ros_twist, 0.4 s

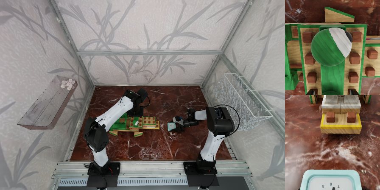R 280 -170 23, 1 90 -44, 100 -1 -1, 63. L 294 103 173, 15 0 -99, -5 -100 -1, 37. Camera -116 56 886, 64 0 -77, -1 -100 -1

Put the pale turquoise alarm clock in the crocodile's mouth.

right_twist: {linear: {x: 0.000, y: 0.000, z: -0.001}, angular: {x: 0.01, y: -0.01, z: 0.01}}
right_gripper: {position: 0.021}
left_twist: {linear: {x: 0.000, y: 0.000, z: 0.000}, angular: {x: 0.00, y: 0.00, z: 0.00}}
left_gripper: {position: 0.036}
